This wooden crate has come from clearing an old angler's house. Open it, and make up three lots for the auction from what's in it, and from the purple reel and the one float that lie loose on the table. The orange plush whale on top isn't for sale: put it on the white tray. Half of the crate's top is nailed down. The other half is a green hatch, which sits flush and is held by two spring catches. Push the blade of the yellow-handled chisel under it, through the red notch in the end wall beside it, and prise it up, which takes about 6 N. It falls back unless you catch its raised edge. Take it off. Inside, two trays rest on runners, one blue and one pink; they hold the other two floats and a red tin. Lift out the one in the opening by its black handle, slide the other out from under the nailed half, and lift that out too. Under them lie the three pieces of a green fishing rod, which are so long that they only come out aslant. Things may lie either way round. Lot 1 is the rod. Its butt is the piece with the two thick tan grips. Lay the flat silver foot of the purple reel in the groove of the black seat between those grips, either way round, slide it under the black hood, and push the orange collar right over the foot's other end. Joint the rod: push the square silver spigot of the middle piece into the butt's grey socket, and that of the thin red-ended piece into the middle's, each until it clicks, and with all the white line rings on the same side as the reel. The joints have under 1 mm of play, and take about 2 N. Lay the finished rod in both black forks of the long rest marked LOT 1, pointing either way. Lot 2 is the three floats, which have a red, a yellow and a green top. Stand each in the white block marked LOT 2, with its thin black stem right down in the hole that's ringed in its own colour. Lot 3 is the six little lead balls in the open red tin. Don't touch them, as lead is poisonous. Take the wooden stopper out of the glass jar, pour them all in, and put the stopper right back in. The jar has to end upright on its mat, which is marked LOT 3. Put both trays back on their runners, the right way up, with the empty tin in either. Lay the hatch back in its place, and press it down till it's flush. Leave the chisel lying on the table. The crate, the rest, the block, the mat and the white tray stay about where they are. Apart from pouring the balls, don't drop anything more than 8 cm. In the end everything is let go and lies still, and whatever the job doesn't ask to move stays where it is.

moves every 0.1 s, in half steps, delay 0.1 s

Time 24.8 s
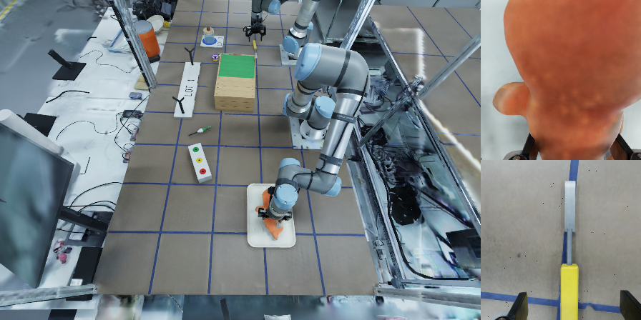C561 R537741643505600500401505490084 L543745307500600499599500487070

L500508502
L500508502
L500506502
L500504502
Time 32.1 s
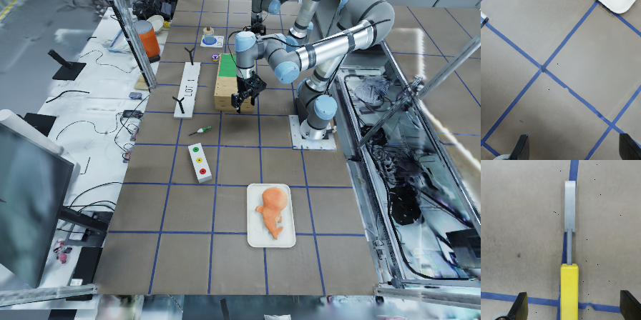C561 R537741643505600500401505490084 L513691424507598483423494437085

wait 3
L496498506498504500500
L487494520498516498500
L473486547498536496500
L456476577498558492500
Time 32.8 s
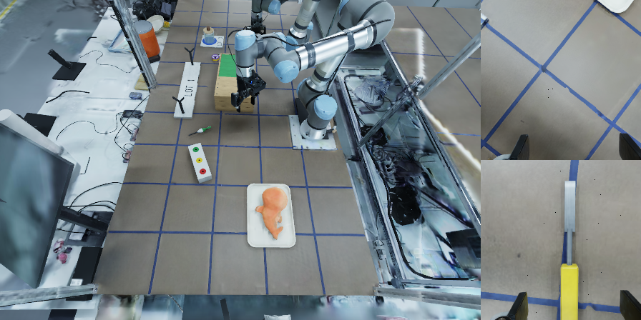C561 R537741643505600500401505490084 L513690425507598482421494439085

L443466614498582488500
L434458652496604484500
L431450690494622482500
L434446724491638480500
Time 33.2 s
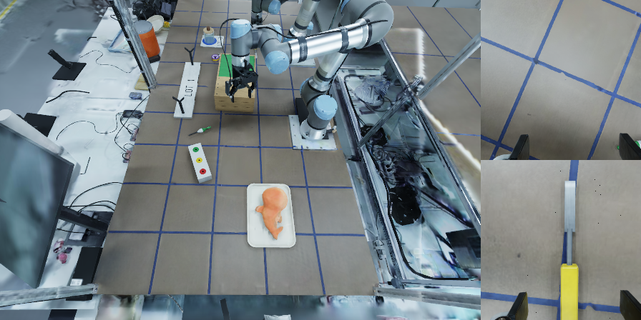C561 R537741643505600500401505490084 L506686437505598479406497466085

L443442756489650478500
L461456705492618482500
L476456723489624480500
L492456742485630480500
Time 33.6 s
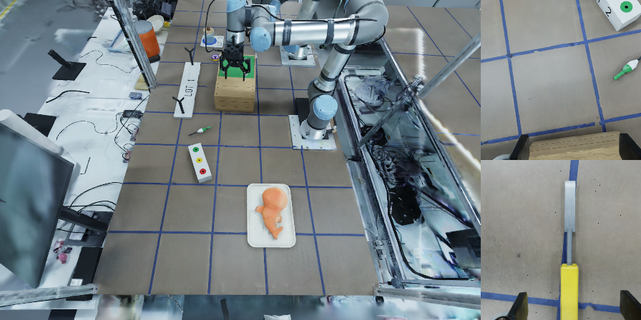C561 R537741643505600500401505490084 L499680464499597474403505523085

L511454772483642478500
L514464720486614482500
L532466729486616482500
L550468731484616484500
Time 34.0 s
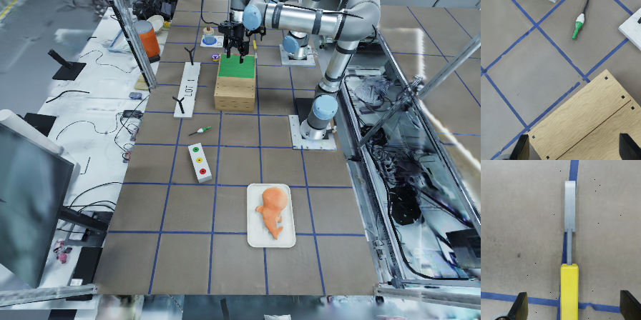C561 R537741643505600500401505490084 L499674493492595471429515568085

L566468740482620482500
L580468738482618484500
L586472716482606486500
L581478680484590488500
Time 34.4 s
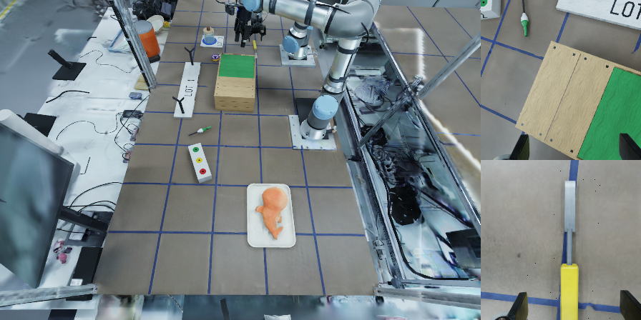C561 R537741643505600500401505490084 L505670521484594470470524592085

L564486632488566492500
L542492585492542494500
L525498549496524496500
L513500526498512498500
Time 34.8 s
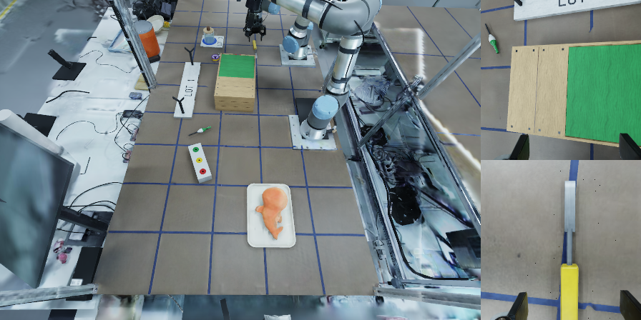C561 R537741643505600500401505490084 L514668539478593471500530595085

L506502512
L502502506
hold
hold
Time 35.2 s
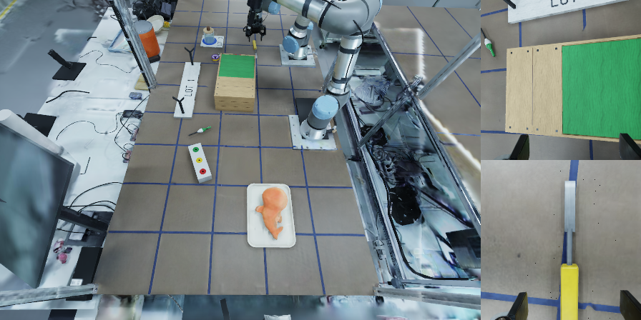C561 R537741643505600500401505490084 L515668541477593471504530595085

hold
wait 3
R500510500500502500463
R502518500500502500463
R502526500500502500463
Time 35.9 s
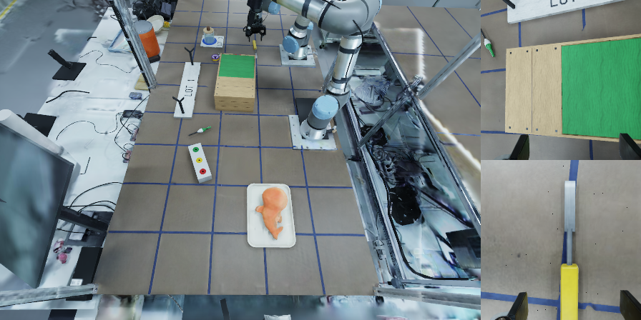C561 R537741643505600500401505490084 L515668541477593471504530595085

R504530500
R504530500500504500474
R504528500500504500489
R504524500
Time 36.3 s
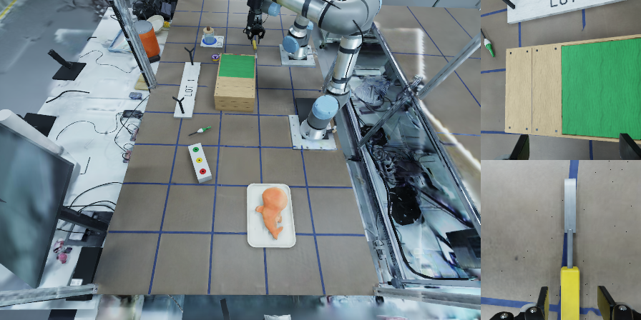C561 R537745643505600500401505491047 L515668541477593471504530595085

R504522500
R502520500
R502520500
R502518500
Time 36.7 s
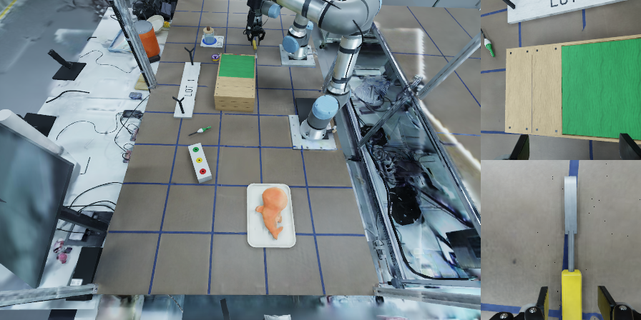C561 R537747643505600501400505492048 L515668541477593471504530595085

R502514500
R502514500
R500512500
R500512500
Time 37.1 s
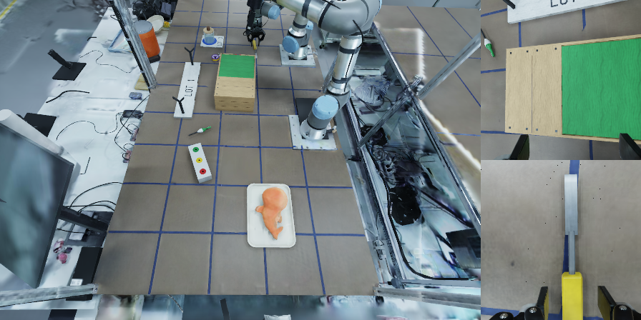C561 R537749643505600501400505492048 L515668541477593471504530595085

R500512500
R500512500
R502510500
R502510500
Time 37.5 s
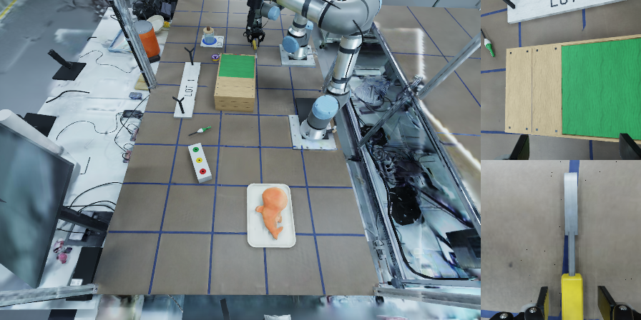C561 R537750643505600501400505492048 L515668541477593471504530595085

R502508500
R500508500
R500508500
R500510500
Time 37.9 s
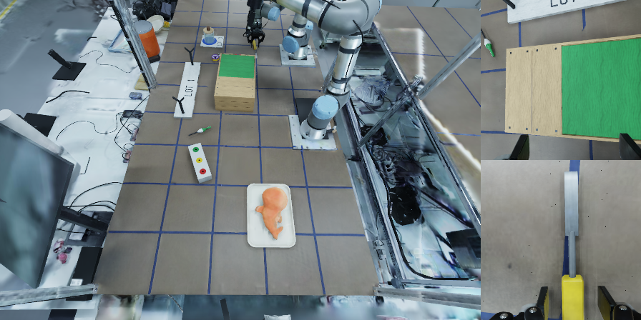C561 R537751643505600501400505492048 L515668541477593471504530595085

R500510500
R500510500
R502510498
R502508498
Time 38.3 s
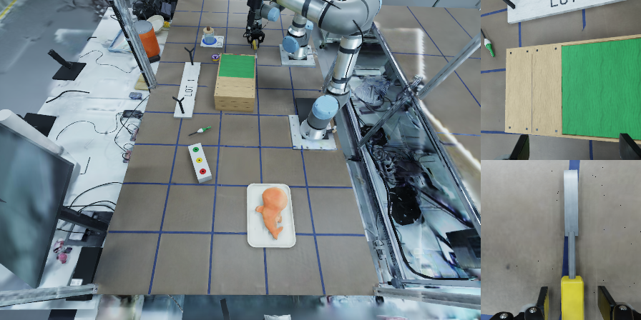C561 R537752643505600501400505492048 L515668541477593471504530595085

R502506498
R500504500
hold
hold
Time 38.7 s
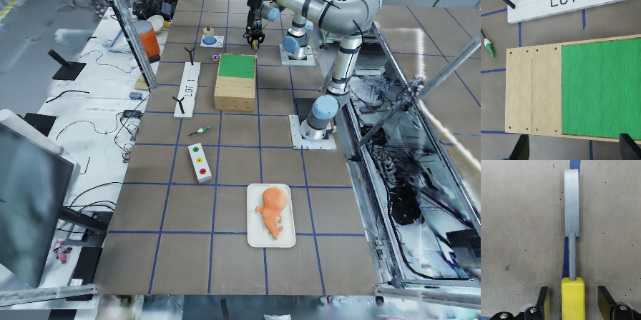C561 R537753643505600500400505492048 L515668541477593471504530595085

hold
hold
hold
R500500500500500500460
R500500500500500500460
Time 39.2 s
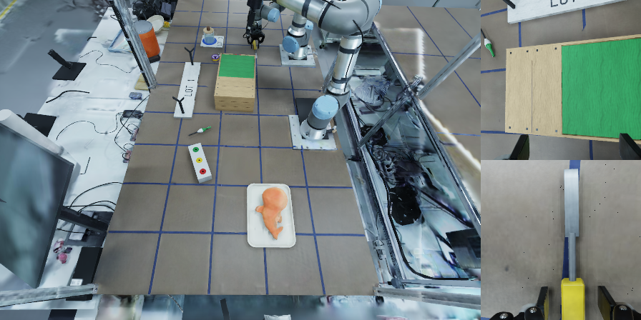C561 R537753643505600500400505492048 L515668541477593471504530595085

R500500500500500500460
hold
R500500500500500500463
R500500500500500500477
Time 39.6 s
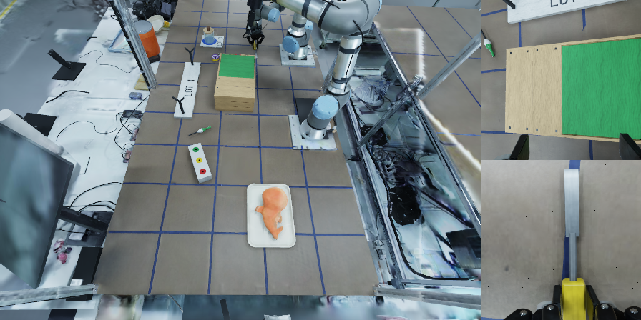C561 R537753643505600500400505492022 L515668541477593471504530595085

R500500500500500500478
R500500500500500500478
R500500500500500500478
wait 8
R498470500
R498440500
R488402502
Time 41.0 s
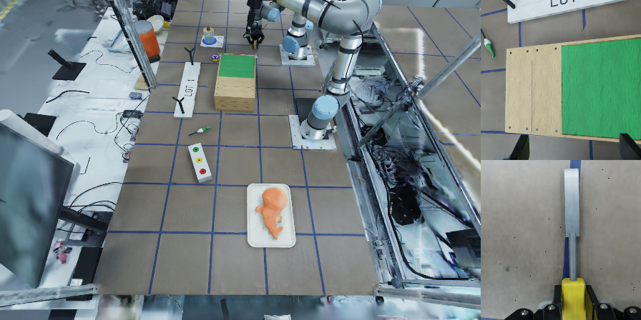C561 R537752643505600500400505492022 L515668541477593471504530595085

R478376505
R472358507
R468348507
R468352507
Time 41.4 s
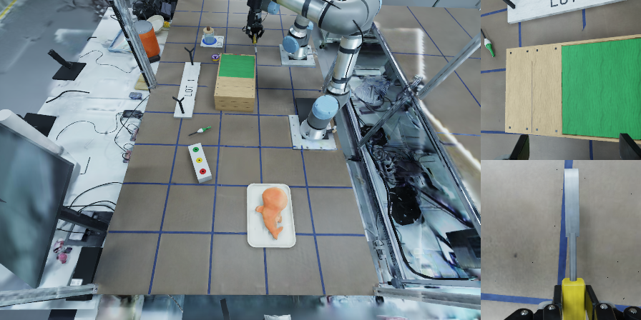C561 R535739643505600500400505492022 L515668541477593471504530595085

R468358505
R478394505
R484428502
R492458500
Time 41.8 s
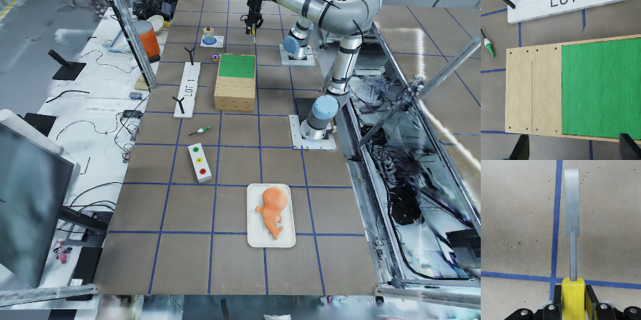C561 R532723644505600500400505492022 L515668541477593471504530595085

R496478500
R498490500
R498494500
hold
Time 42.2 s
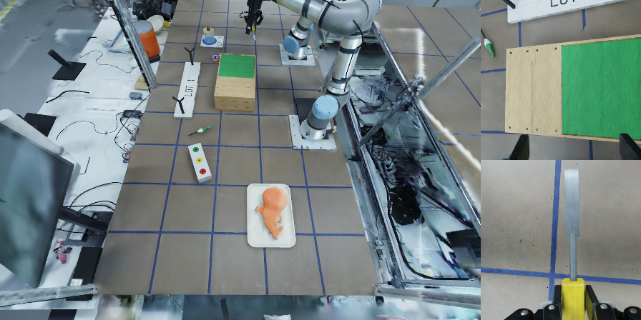C561 R531720644505600500400505492022 L515668541477593471504530595085

hold
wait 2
R488502490
R453500461496506504490
R410502416492512506490
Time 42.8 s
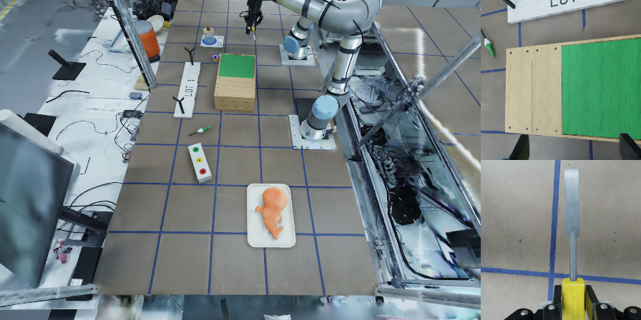C561 R530719644505600500400505492022 L515668541477593471504530595085

R372504365488516508490
R353508326486520508490
R357512308484520506490
R385512331486516504490
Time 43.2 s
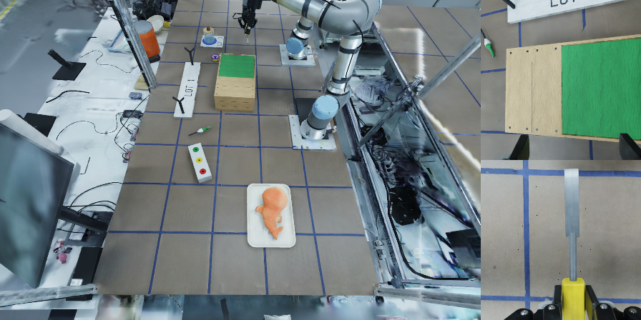C561 R517719630501600496400501498022 L515668541477593471504530595085

R423512376490512502490
R456508423494508502490
R477506459
R489504480
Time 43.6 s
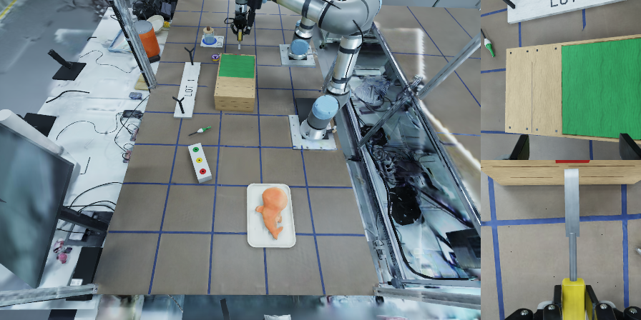C561 R506720614500600492400500504022 L515668541477593471504530595085

R496502490
R498502496
hold
hold
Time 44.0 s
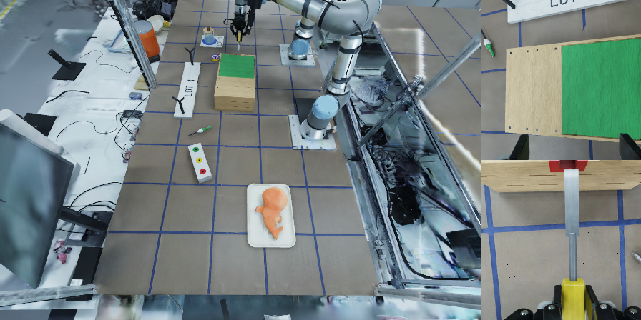C561 R505721612499600491400499505022 L515668541477593471504530595085

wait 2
R500506496
R500514492
R500520488
R502524484500498498490
R502526482
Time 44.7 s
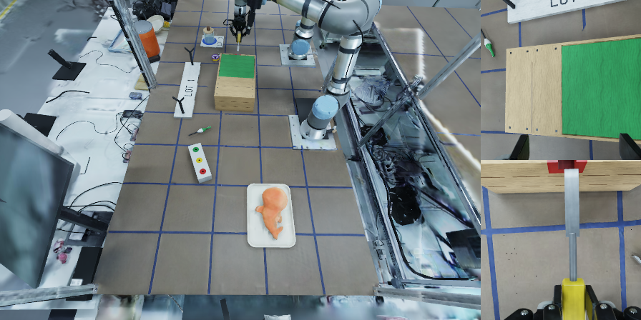C561 R505722611499600491400499505022 L515668541477593471504530595085

R502528482
R502526482
R504526484
R504524486
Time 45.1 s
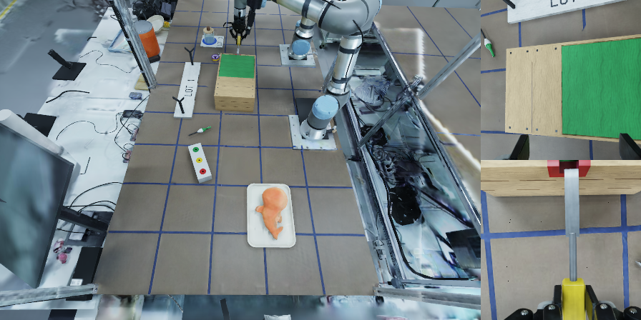C561 R505725609499600491400500504022 L515668541477593471504530595085

R504524490
R502522492
R502522492
R502516490
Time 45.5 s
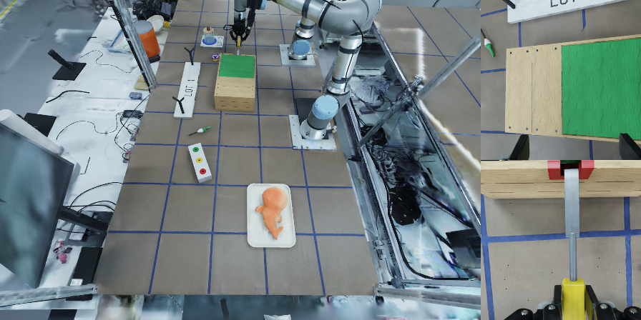C561 R505728608500600491400500504022 L515668541477593471504530595085

R502512486
R501508480
R501506474
R501504478
